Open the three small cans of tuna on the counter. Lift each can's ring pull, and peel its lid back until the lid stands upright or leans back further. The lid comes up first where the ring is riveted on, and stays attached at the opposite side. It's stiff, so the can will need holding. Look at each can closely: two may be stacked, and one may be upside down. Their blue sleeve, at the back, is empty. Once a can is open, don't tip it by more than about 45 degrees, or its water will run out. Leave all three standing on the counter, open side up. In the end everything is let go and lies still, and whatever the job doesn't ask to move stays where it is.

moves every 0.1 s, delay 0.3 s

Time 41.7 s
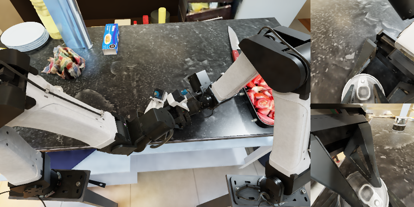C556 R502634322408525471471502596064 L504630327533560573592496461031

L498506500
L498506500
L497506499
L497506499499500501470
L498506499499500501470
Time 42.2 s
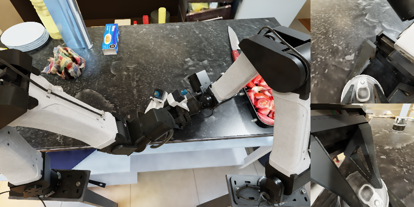C556 R502634322408525471471502596064 L505630327533560573592496461031

L499506498498501501481
L499506498498501501481
L499506498498501501481
L499505499493501503490
L499503499487501506490
L500501499482501507490
L499501498479501508490
L495489496485499506490
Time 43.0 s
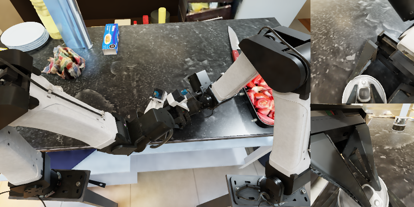C556 R502634323407525472471502596064 L504630328532561572592497461020

L492478497492498504490
L490466497499496502490
L490454500504495500490
R502500503 L492444504508495500490
R505501506502503500490 L493434507511495499490
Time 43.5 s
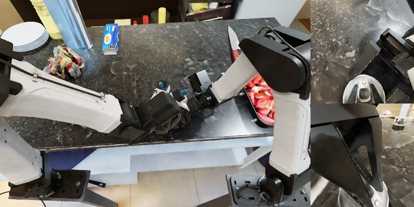C556 R501634322408525470470503595064 L503630327526576560593497463020

R507505508503504498490 L496428508513495499490
R508510509503505497490 L499424509515496499490
R510516509502506494490 L500423505514496498490
R511521510501507492490 L501429506515498497490
R511525511500508490490 L501426503515498496490
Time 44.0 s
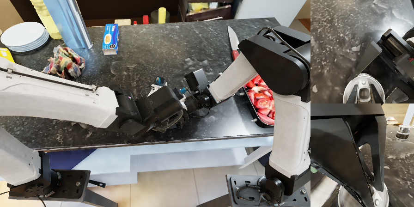C556 R499628320408518465465500594064 L501624325520579558595499468020

R511529512500509488490 L500426496515500495490
R511530513500510487490 L500428497515501495490
R512532515500511486490 L498429492516502495490
R513532517500511486490 L499433486517503494490
R513532517500511486490 L499437480519503494490
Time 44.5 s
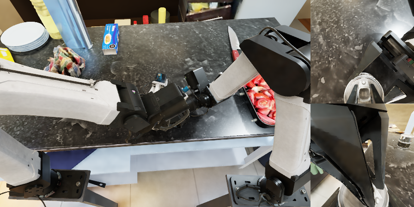C556 R498625318409513462461498592064 L500619323516579559596502473020

R512532517499512486490 L499444476520503493490
R512531518499512486490 L500451475520504493490
R511531519499512485490 L500459474519504492490
R510530521499512486490 L501464474519505492490
R510529522499512486490 L502470473518505492490
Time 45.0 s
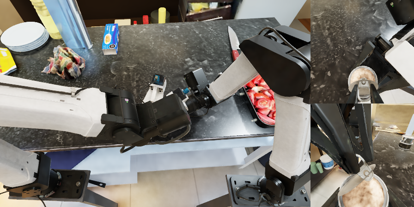C556 R499626317409513461460497592064 L500612316518572568596502473020

R510529523499513486490 L503475471517506492490
R510528524500513486490 L501481469516507492490
R510527526500513486490 L499487467516508492490
R510525528501513487490 L497492466516508493490
R510524530502513488490 L496497465515509494490
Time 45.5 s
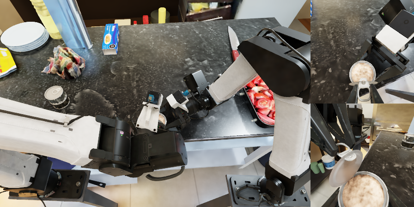C556 R499627315409514460460499591064 L498611309521558579596501473020

R511522533504514490490 L496503466515509496490
R512520536505514491490 L496509466514510497490
R512517539506514492490 L496514467513511499490
R511513542507514493490 L494518468511511501490
R511510543507514495490 L495523470506512504490
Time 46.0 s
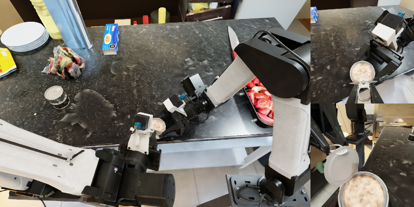C556 R499630311411518458458506591064 L496615302528539588596493473020

R512506544507514497490 L495528471502513507490
R512503545507514498490 L496532473499514508490
R512503545507513498490 L496540474495515510490
R512503545507513498490 L498541479493515510490
R512503544506513498490 L500543484491515512490
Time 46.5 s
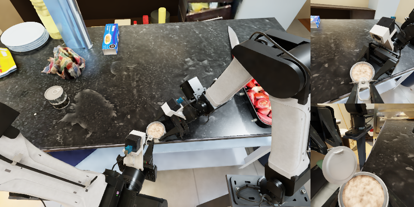C556 R499633310412521458459507591064 L494619299531523592595489471020

R512504544506514498490 L503531500491514513490
R512504542505513497490 L507520515492513514490
R512504540504513497490 L511510526493512514490
R511505534503511497490 L515501532497512512490
R509506523501508497490 L515499523499511510490
